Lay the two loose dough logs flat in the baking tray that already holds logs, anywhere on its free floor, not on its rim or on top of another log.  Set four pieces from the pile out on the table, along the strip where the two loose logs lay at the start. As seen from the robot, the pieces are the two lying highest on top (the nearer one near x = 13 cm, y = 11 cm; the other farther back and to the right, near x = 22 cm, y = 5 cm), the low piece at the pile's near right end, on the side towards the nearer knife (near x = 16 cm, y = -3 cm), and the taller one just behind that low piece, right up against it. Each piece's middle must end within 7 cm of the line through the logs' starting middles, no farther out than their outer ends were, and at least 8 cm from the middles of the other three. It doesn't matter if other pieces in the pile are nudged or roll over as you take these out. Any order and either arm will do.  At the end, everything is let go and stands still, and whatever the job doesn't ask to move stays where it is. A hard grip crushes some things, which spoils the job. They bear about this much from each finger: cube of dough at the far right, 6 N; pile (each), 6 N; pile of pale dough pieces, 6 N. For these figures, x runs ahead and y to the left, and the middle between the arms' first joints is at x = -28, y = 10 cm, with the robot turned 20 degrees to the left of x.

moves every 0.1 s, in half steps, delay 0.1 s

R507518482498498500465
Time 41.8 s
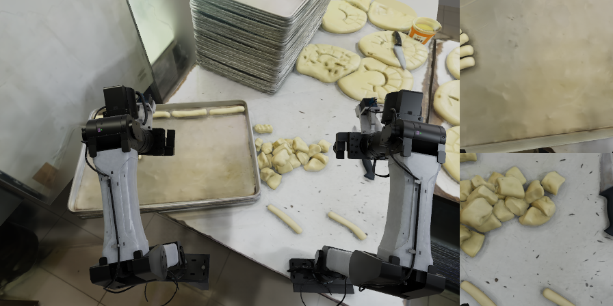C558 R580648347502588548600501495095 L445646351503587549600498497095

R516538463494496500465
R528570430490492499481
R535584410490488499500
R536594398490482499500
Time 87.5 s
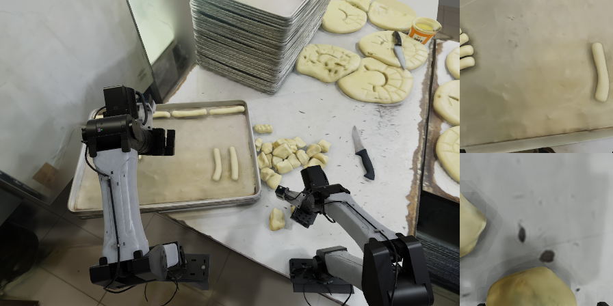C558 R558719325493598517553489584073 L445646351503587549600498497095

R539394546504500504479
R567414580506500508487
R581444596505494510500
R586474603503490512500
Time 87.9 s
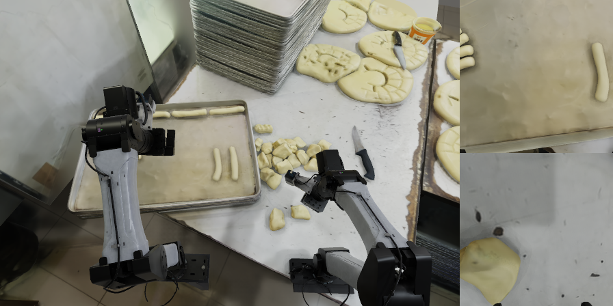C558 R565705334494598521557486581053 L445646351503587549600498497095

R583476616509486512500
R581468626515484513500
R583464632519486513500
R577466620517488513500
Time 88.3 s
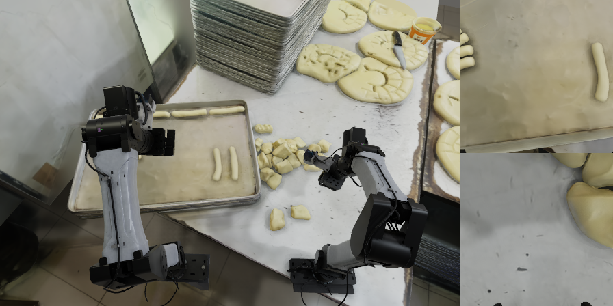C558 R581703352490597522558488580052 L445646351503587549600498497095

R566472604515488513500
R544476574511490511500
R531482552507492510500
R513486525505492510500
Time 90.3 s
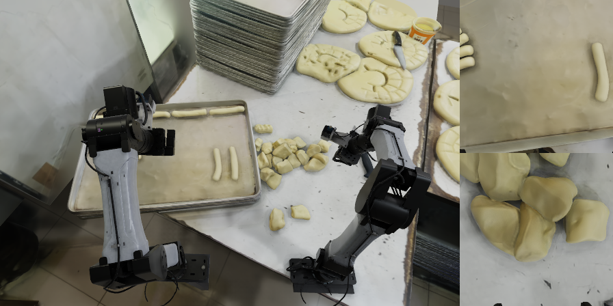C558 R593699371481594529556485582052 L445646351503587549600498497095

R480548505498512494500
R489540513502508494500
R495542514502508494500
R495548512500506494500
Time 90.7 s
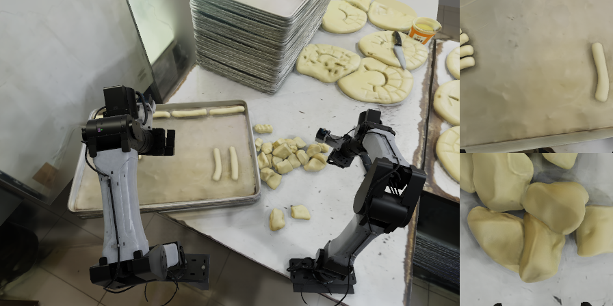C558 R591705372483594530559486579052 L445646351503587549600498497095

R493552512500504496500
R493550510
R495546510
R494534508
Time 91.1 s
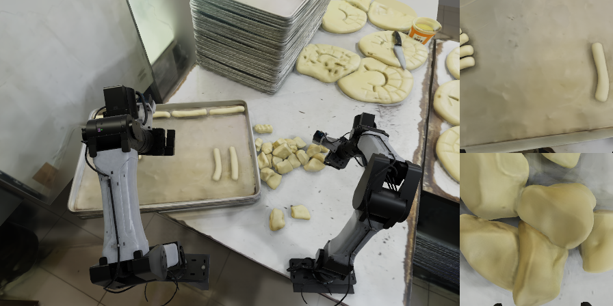C558 R590711374483594530560485579052 L445646351503587549600498497095

R494522504
R494514500
R496512496
R494514494
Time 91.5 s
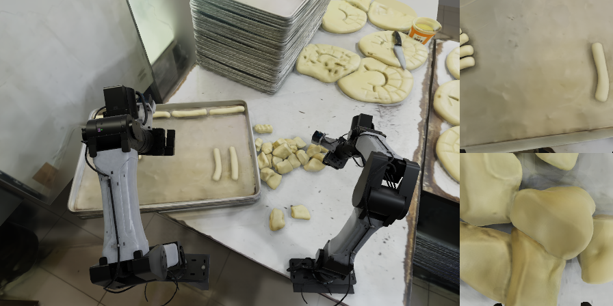C558 R590713375484594531560484579052 L445646351503587549600498497095

R494514492496502496500
R496512494
R500506496
hold
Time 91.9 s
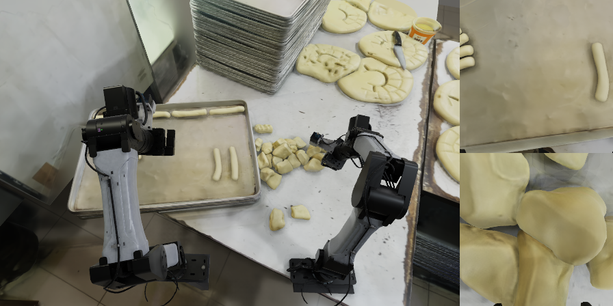C558 R589714374485594530560485579052 L445646351503587549600498497095

hold
hold
hold
hold
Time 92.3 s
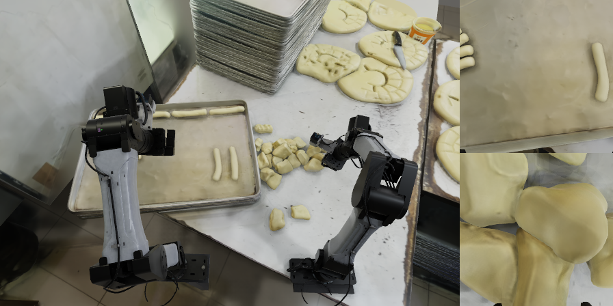C558 R589715374486594530560485578052 L445646351503587549600498497095

R498498500500500500491
R498498500500500500491
R500498500500500500482
R500498500500500500487
R500498500500500500492
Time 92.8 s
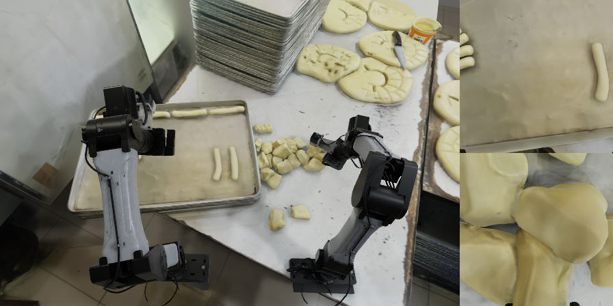C558 R589715374486594530560485578035 L445646351503587549600498497095

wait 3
R504476496
R508454492
R510434471
R511414453
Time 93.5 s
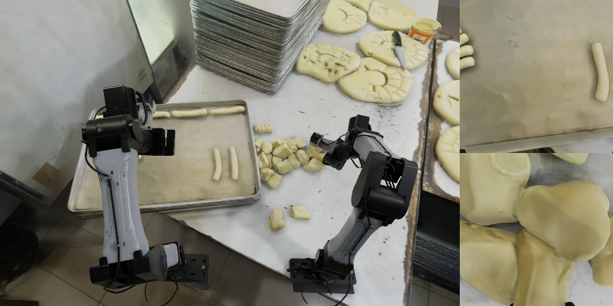C558 R589714373485595528561486578032 L445646351503587549600498497095

R508422425506498500500
R502444402506498500500
R495474404
R492488424
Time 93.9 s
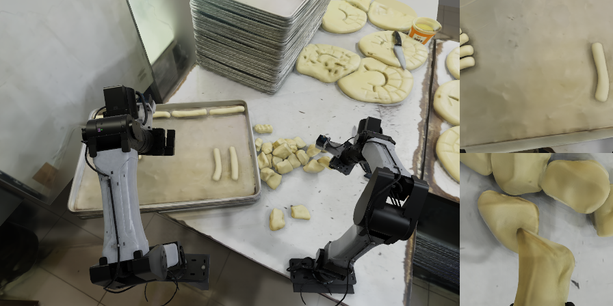C558 R590705362487595529562485577032 L445646351503587549600498497095

R496486466504496502500
R499484490508496502500
R500482502508496502500
R500482502508496502500
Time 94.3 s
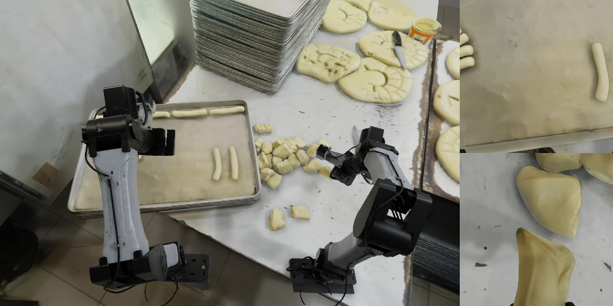C558 R589706355486595526561487578032 L445646351503587549600498497095

R500482502508498502500
R500482502508498502500
R500484502508498502500
R500490502
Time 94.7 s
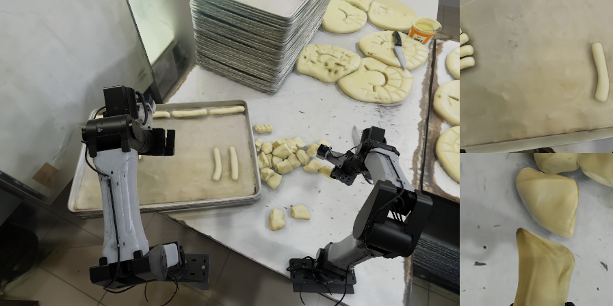C558 R589704355486595528561486578032 L445646351503587549600498497095

hold
hold
hold
hold
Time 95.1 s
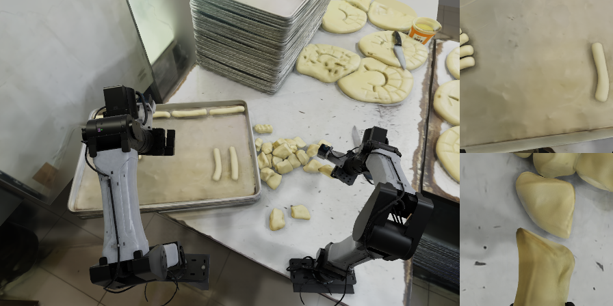C558 R589703355485594530560485579032 L445646351503587549600498497095

R499500478500510498500
R495500452502520498500
R491496408502538498500
R491488380504552498500
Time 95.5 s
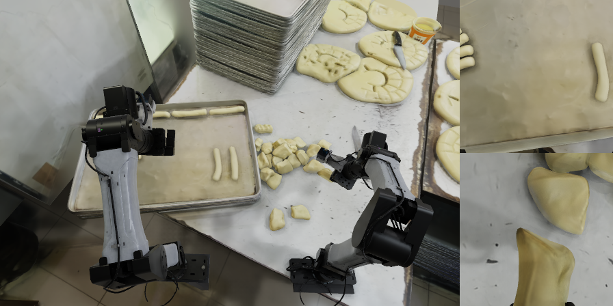C558 R587704349485594530563485576032 L445646351503587549600498497095

R494488366504562496500
R496494360502568496500
R497522382498554498500
R501548404494538500500
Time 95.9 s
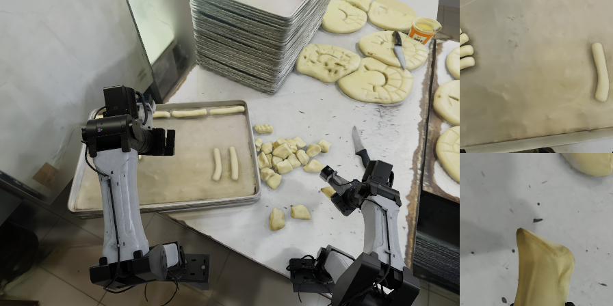C558 R585702329496592540580479556032 L445646351503587549600498497095

R503562442490522501500
R506560470490514501500
R510546493496508498500
R516536505500506494500
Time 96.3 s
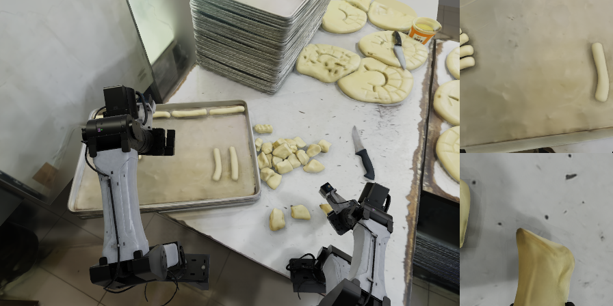C558 R583710318498593537586483548032 L445646351503587549600498497095

R517522509502506494500
R517510509500506494500
R517500509500506494518
R514500507500506494518
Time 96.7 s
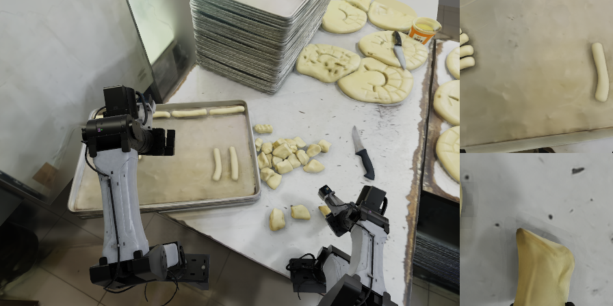C558 R583714319499593537586482547035 L445646351503587549600498497095

R512500503498504496511
R512502501498504496500
R508502500
R508500500
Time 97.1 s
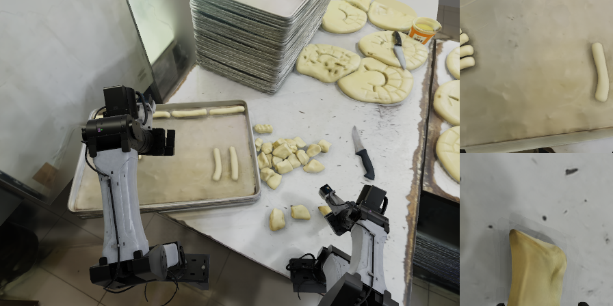C558 R584714319500593538587481546049 L445646351503587549600498497095

R506498500
hold
hold
hold
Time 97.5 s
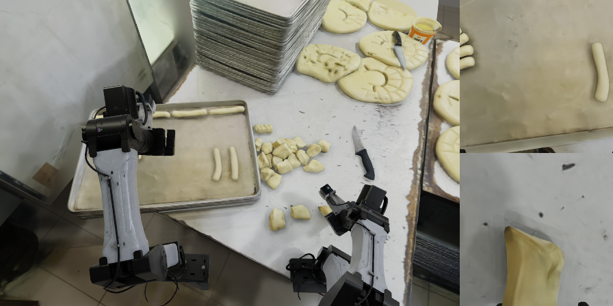C558 R585714319502593537587480545049 L445646351503587549600498497095

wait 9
R498478496
R498456492
R493434520498506504540
R487424547496512506540
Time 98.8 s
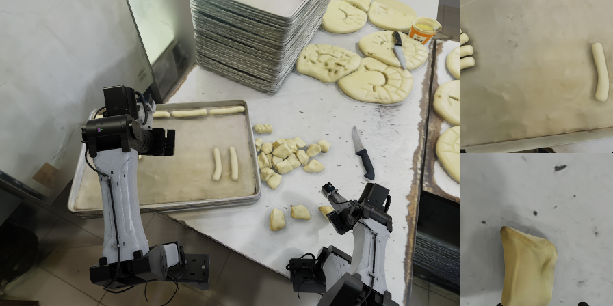C558 R586710319502593537588480544058 L445646351503587549600498497095

R479448589491522513527
R476480614485536519507
R481504625483546521500
R488502637489552519500
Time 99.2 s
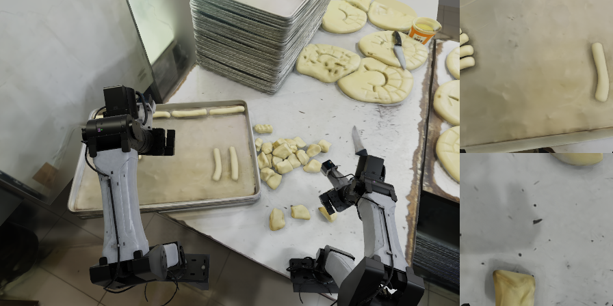C558 R582701334498595532591488541094 L445646351503587549600498497095

R491490631497550512500
R491486623501544510500
R491494587498534508500
R493500560496528506500
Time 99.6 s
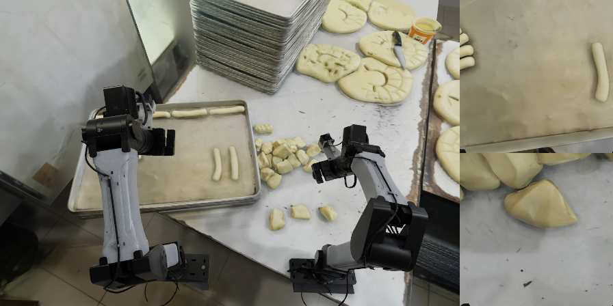C558 R581700356497596529598497522094 L445646351503587549600498497095

R494502528496518504500
R495502510496512502500
R494504498496506500500
R494506496
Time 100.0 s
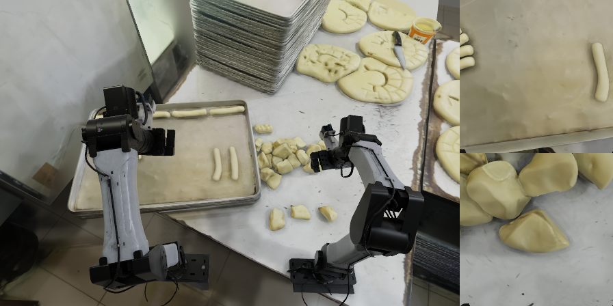C558 R581700362497596529599500513094 L445646351503587549600498497095

R494506496
R494506498
R496504498
R498504498
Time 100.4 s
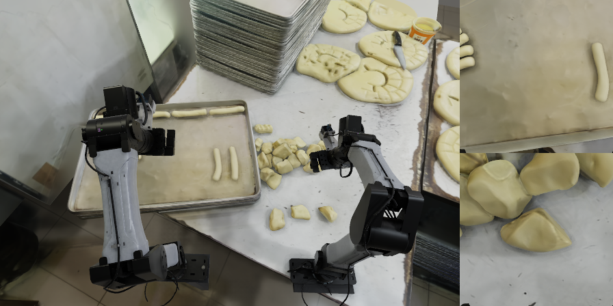C558 R580700362497596528599500512094 L445646351503587549600498497095

hold
hold
hold
hold
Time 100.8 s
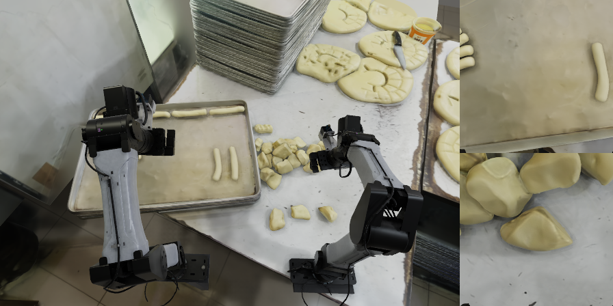C558 R580700361498596527599499512094 L445646351503587549600498497095

R499520510500508502500
R497540520500518504500
R498556528502524506500
R498564528502528506500
R499556524504522504500
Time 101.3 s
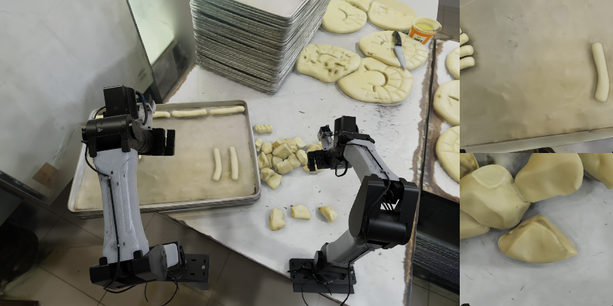C558 R579706364498596526600501505094 L445646351503587549600498497095

R501548522504514502500
R501540520506508500500
R503540516504504500500
R501544512
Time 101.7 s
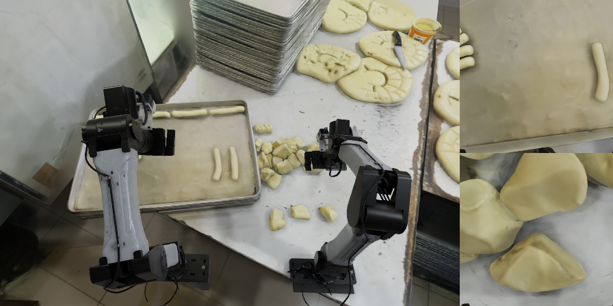C558 R579713367498596527600502497094 L445646351503587549600498497095

R501544510
R500544508
R498542508
R500530506
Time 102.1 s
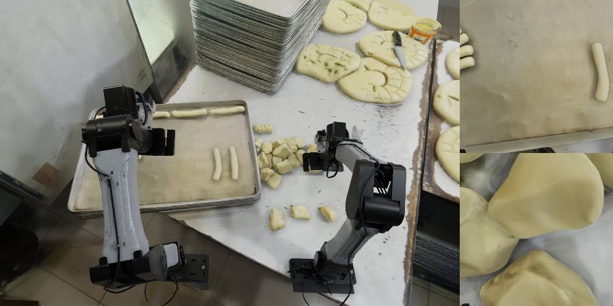C558 R579718369499596527600502497094 L445646351503587549600498497095

R500520502
R500510500
R500508496
R500510494
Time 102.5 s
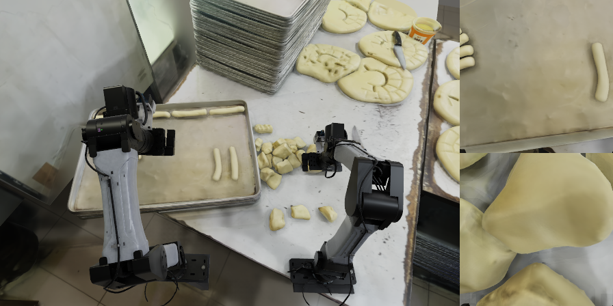C558 R579720370499596528600502497094 L445646351503587549600498497095

R500510492
R500508494
R500504496
hold
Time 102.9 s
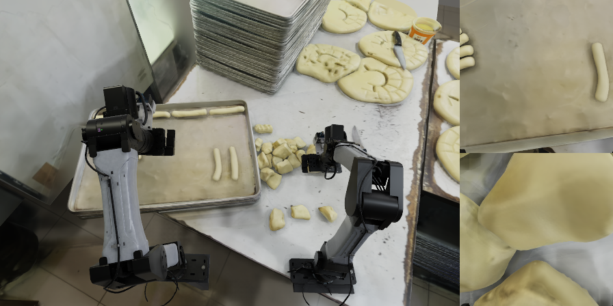C558 R579721370499596528600502497094 L445646351503587549600498497095

hold
hold
hold
R500500500500500500495
R500498500500500500495
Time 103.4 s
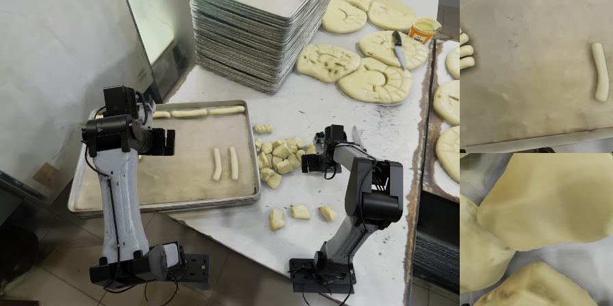C558 R579722370499596528600502497093 L445646351503587549600498497095

R500498500500500500488
R500500500500500500491
R502500500500500500495
hold
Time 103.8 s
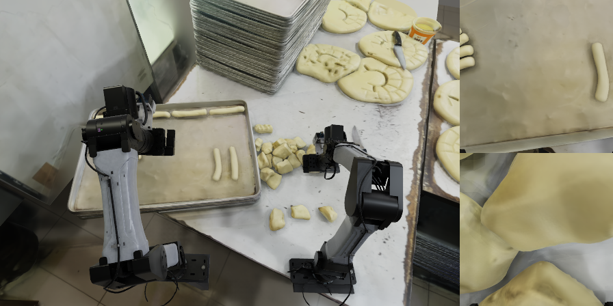C558 R579722370498596528600502497083 L445646351503587549600498497095

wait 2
R504478494
R505456486
R514440463
R523424447
R538438428
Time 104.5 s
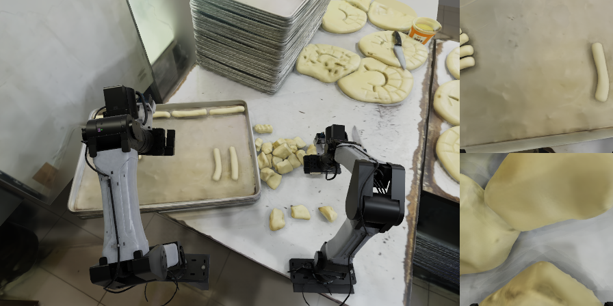C558 R580718367499596526600502497083 L445646351503587549600498497095

R543462411
R533486416
R522492435500492502500
R506490470504492504500
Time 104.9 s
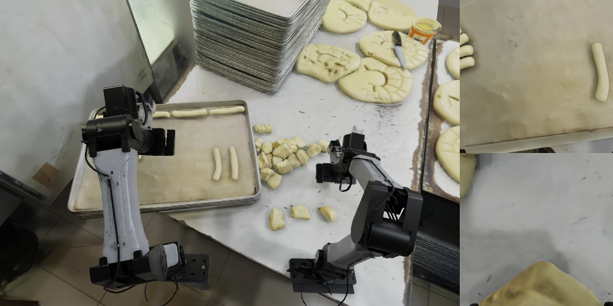C558 R587713354501597526600501493083 L445646351503587549600498497095

R498486492506492504500
R494484504506492504500
R496486504506494504500
R496486504506496502500
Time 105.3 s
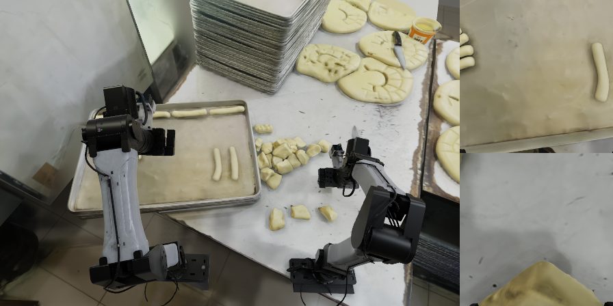C558 R588714351500597526600501495083 L445646351503587549600498497095

R496486504506496502500
R498486504
R498490502
R500496500
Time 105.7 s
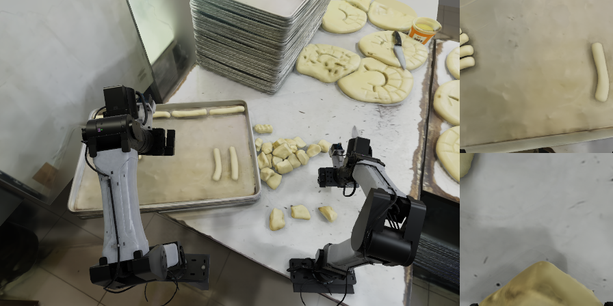C558 R587712351499596528600502497083 L445646351503587549600498497095

hold
hold
hold
R513498475
R525496451
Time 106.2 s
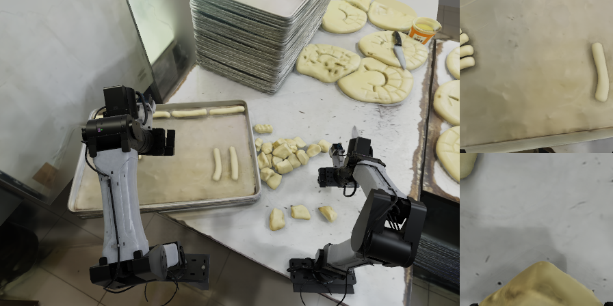C558 R587712351498596528600502497083 L445646351503587549600498497095

R547494405498500498500
R557494375
R562496354494494496500
R560498348492490498500
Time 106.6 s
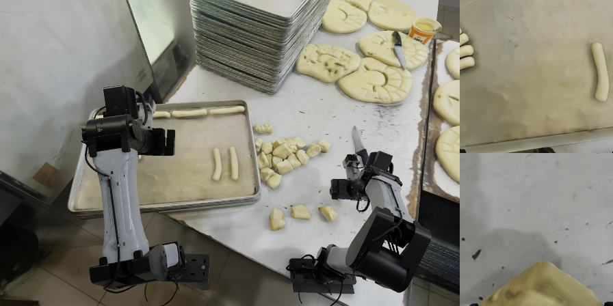C558 R597710336502595530600501491083 L445646351503587549600498497095

R545520369492484500500
R532540390494482502500
R504560434494478504500
R494562470498480504500
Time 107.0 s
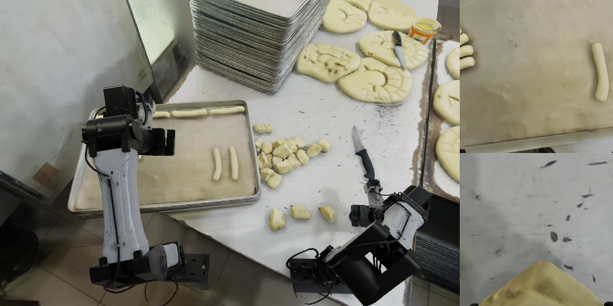C558 R607712314504596527599499488083 L445646351503587549600498497095

R494556500502482502500
R498550508502488500500
R502532508504494500500
R504518508
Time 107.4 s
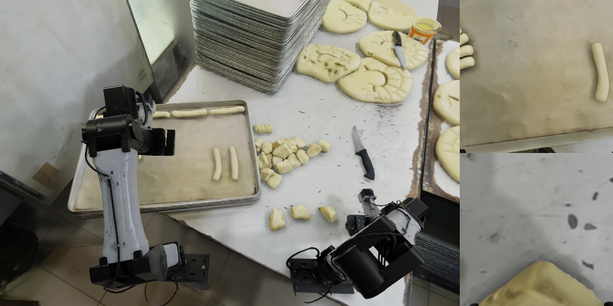C558 R606720312501597526600500496083 L445646351503587549600498497095

R502510508502498502512
R498510504500498502512
R494510502498498504508
R494510500
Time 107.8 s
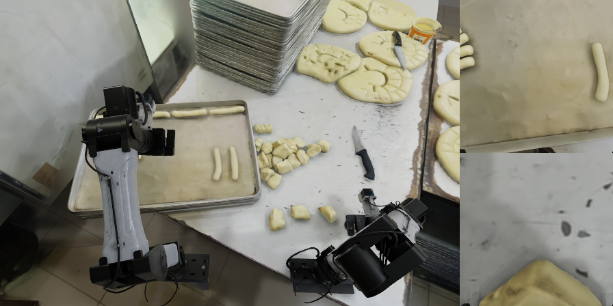C558 R607720313503596527600498497094 L445646351503587549600498497095

R492510498
R494506500
R496502500
hold
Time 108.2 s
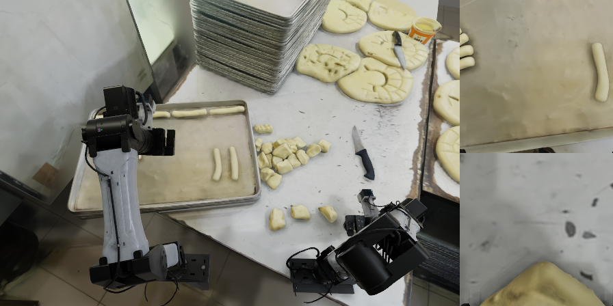C558 R607721312501596526600500497094 L445646351503587549600498497095

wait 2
R498476496
R498452492
R499404484
R503362478
R496356466
R479370455
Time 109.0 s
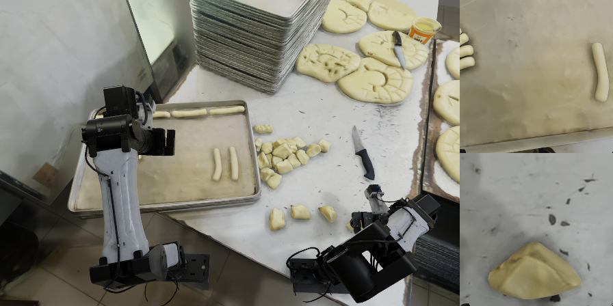C558 R609707312504596528600496497094 L445646351503587549600498497095

R465410454495498512500
R466434460495498512500
R470462474497498510500
R479476483498498506500
